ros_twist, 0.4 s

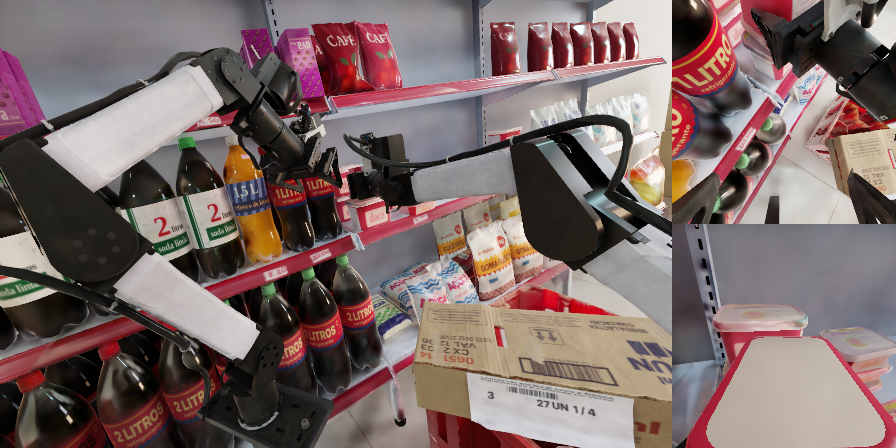R 467 248 702, 80 60 -3, 60 -80 4, 77. L 249 263 739, 66 -8 -75, -8 -100 4, 92. Camera -210 -28 813, 83 48 -28, 45 -88 -19

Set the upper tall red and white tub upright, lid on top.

right_twist: {linear: {x: 0.000, y: -0.007, z: 0.025}, angular: {x: 0.04, y: -0.03, z: -0.01}}
right_gripper: {position: 0.052}
left_twist: {linear: {x: 0.000, y: 0.000, z: 0.000}, angular: {x: 0.00, y: 0.00, z: 0.00}}
left_gripper: {position: 0.092}
